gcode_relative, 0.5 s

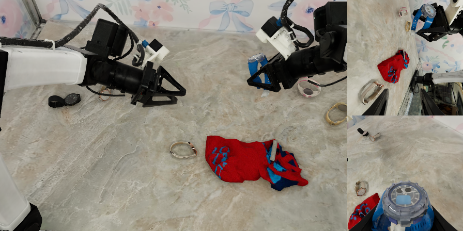R 422 -150 142, 28 69 -67, 83 -52 -19, 64. L 328 44 148, 3 -92 -38, -23 -38 90, 47. Camera -121 -3 674, 60 7 -80, 11 -99 0

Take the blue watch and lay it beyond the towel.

T1 G91 G1 X26.7 Y-64.4 Z-51.4 A-29.6 B6.6 C3.7 S57.1
T2 G91 G1 X-17.9 Y-15.3 Z-16.0 A27.1 B-11.3 C-27.8 S51.8
